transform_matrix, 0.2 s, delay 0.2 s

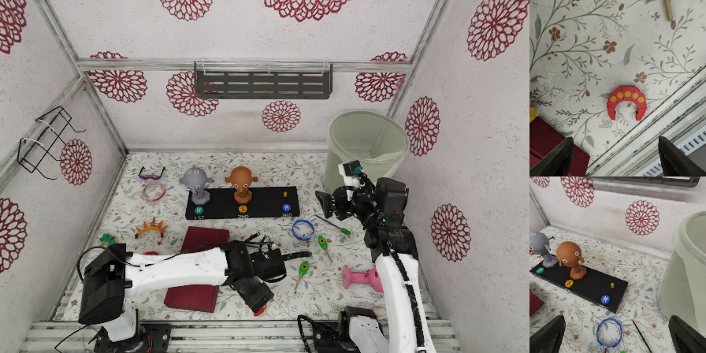R 311 -258 299, 83 41 -38, 44 -90 -1, 95. L 103 -30 92, 7 -9 -99, -75 -66 1, 77. Camera -134 -58 887, 64 -1 -77, -1 -100 1
right matrix: 0.343 0.437 0.831 0.311 0.158 -0.899 0.408 -0.258 0.926 -0.008 -0.377 0.299; gripper: 0.095
left matrix: 0.659 -0.748 0.071 0.103 -0.743 -0.663 -0.090 -0.030 0.115 0.006 -0.993 0.092; gripper: 0.077

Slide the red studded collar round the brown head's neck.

right matrix: 0.311 0.421 0.852 0.302 0.147 -0.907 0.395 -0.274 0.939 0.002 -0.344 0.306
left matrix: 0.647 -0.762 0.010 0.091 -0.762 -0.647 -0.015 -0.035 0.018 0.002 -1.000 0.072
